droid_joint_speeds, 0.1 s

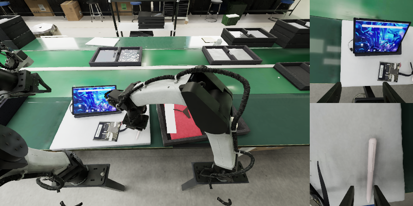R joints 61 119 87 -56 0 76, 191 64 43, 1 3 -100, -26 -97 -3, 29. L joints 40 77 85 -82 21 30, 236 400 265, 44 -10 -89, 8 -99 15, 60. Camera -85 -16 588, 62 -1 -78, -2 -100 0

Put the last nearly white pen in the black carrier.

[-0.01, 0.00, -0.01, 0.02, -0.01, -0.03, 0.68, 0.00, 0.00, 0.00, 0.00, 0.00, 0.00, 0.36]
